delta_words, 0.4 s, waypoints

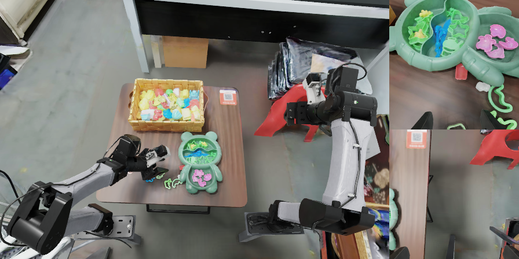R 353 619 410, -1 88 48, 100 1 1, 92. L -102 864 332, 73 64 23, 32 -2 -95, 48. Camera 933, 2 87 50, 100 -2 0

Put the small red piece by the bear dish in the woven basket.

R right 0 open 1 L right 8 down 6 near 2 tipaway 2 cw 3 tipright 3 close 1
